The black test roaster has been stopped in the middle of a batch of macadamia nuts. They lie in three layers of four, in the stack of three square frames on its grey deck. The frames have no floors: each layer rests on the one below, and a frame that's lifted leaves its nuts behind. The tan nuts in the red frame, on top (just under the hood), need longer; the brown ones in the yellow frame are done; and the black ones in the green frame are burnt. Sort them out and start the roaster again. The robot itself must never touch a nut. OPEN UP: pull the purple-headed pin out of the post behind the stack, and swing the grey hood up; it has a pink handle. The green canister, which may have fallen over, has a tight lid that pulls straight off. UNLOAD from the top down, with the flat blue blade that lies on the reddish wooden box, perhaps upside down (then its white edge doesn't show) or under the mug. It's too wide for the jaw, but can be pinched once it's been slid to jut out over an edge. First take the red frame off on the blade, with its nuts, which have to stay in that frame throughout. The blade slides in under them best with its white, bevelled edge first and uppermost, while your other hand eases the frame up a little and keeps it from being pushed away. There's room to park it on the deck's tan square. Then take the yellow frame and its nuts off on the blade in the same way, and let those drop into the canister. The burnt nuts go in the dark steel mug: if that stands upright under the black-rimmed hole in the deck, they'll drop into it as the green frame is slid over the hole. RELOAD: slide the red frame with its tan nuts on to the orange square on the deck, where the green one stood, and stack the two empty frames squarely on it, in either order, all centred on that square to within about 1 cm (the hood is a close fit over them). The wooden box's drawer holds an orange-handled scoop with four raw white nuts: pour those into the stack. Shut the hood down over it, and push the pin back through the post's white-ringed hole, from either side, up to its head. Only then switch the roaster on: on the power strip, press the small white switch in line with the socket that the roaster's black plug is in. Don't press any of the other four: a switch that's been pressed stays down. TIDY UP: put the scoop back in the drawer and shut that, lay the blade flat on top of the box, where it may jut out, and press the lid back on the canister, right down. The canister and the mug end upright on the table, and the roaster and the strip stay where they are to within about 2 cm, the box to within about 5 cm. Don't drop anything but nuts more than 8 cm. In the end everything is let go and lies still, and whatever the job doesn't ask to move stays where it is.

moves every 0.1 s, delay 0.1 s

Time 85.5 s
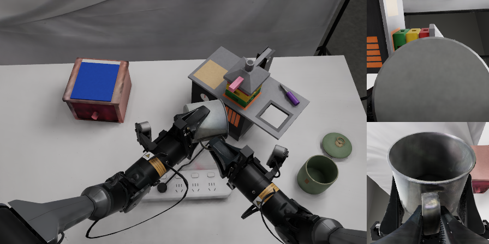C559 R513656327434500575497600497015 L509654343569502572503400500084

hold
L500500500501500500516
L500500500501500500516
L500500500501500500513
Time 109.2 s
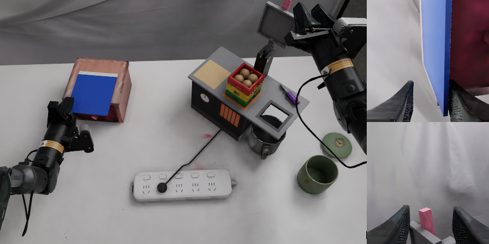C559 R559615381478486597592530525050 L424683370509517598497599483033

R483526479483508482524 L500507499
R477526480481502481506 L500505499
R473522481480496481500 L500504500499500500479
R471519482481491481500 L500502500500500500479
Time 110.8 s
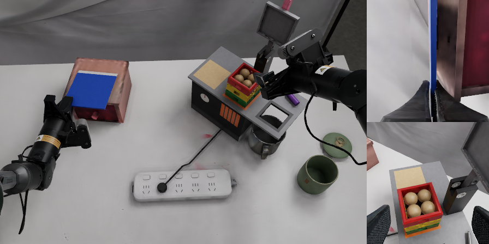C559 R546641364456560567582496557081 L424678370510520598497598481004

R493517501500481502500 L500491500
R492515503502483504500 L500491500
R490512505503486503500 L501493500
R488510506503488502500 L501495500
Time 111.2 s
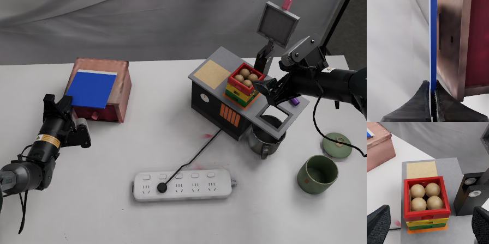C559 R545646366444557560573501568081 L424677370510519598497598482004

R488508505503490501500 L500497500
R490505503502492500500 L500498500
R490504502502493499500
R490504501502494499500
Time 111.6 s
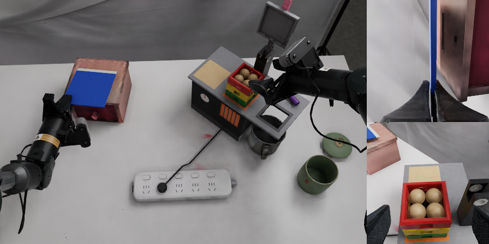C559 R543648368440555559570501571081 L424676370509518598497598482004

R489504502501494499500
R488505502501495499500
R489504501501495498500
R490502499501495498500
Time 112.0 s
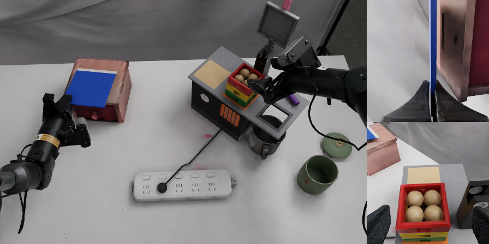C559 R542650369439554558570502572081 L424676370509518598497598482004

R491501498501495498500
R493501498501495498500
R493501498501495498500
R492502498501495498500
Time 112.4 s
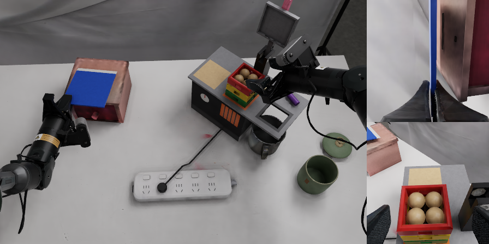C559 R542649370439554558569501572081 L424676370509518598497598482004

R494502497501496498500
R495501497501497499500
R497501498
R499501498
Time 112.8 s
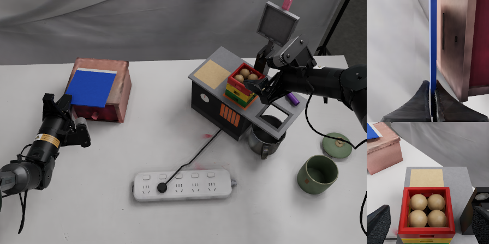C559 R541650370438554557567499574081 L424676370510518598497598482004

hold
hold
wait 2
R497507502
R495513503
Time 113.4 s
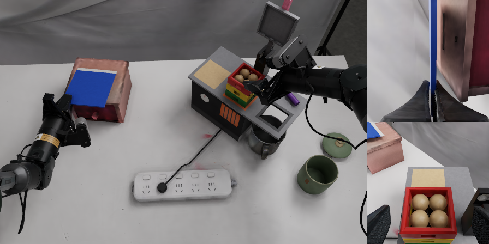C559 R540650369438554557567499575081 L424676370510518598497598482004

R493517505
R492519507
R493518508
R493518509
